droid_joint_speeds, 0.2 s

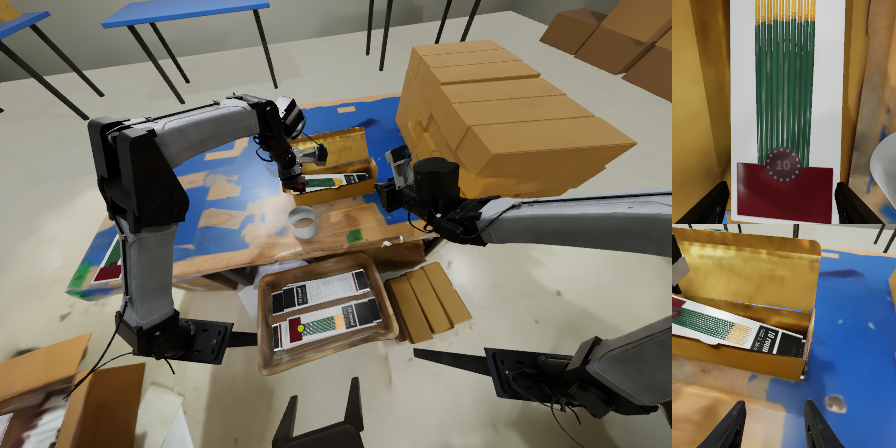R joints 42 109 59 25 11 5, 413 -70 129, 79 45 -43, 50 -87 0, 43. L joints -23 134 120 -63 4 50, 463 192 82, 17 -14 -98, -95 -29 -12, 77. Camera 31 17 528, 52 8 -85, 8 -100 -4

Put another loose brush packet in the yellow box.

[0.00, 0.00, 0.00, 0.00, 0.00, 0.00, 0.55, 0.00, -0.02, -0.03, -0.03, -0.02, 0.02, 0.06]
